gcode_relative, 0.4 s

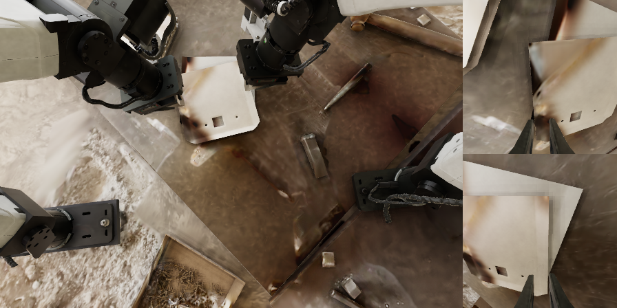R 221 -60 43, -3 29 -96, 9 -95 -29, 16. L 204 88 42, 2 -29 -96, 10 -95 29, 17. Camera -10 2 516, 21 -1 -98, -12 -99 -1

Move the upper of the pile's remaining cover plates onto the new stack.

T1 G91 G1 X0.2 Y0.1 Z-3.0 A0.0 B0.1 C0.1 S15.5
T2 G91 G1 X-0.6 Y0.4 Z-3.0 A0.0 B0.0 C0.0 S15.9
